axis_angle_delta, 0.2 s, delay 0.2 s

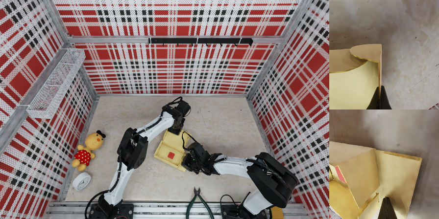R 226 -44 16, 24 48 -84, -37 -76 -54, 0. L 413 -13 86, 28 -15 -95, 85 -42 32, 2. Camera -96 57 911, 62 1 -78, 1 -100 0

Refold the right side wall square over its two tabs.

right position: -0.2 -0.2 -0.2; rotation: -0.68 0.63 -0.36 1.4
left position: 0.4 -0.2 -0.3; rotation: 0.22 -0.97 0.07 0.5; gripper: 0.0
